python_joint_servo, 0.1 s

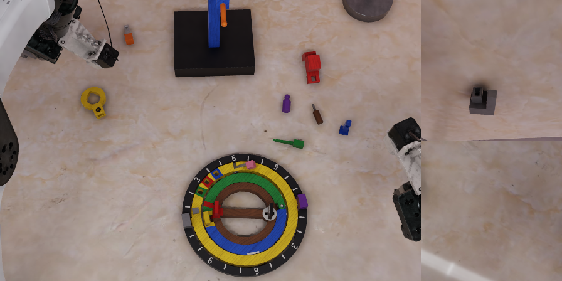R joints -2 54 41 -56 -11 -26, 204 -281 131, 38 18 -91, 43 -90 -1, 0. L joints -11 133 119 -69 -24 101, 487 285 100, 20 38 -90, -94 35 -6, 43. Camera -6 -1 845, 39 0 -92, 0 -100 0
right.servo_j([-0.035, 0.941, 0.716, -0.971, -0.198, -0.453])
right.gripper.move(0.000)
left.servo_j([-0.188, 2.323, 2.085, -1.197, -0.421, 1.764])
left.gripper.move(0.043)

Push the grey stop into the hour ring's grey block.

left.servo_j([-0.163, 2.400, 2.183, -1.227, -0.480, 1.829])
left.gripper.move(0.044)
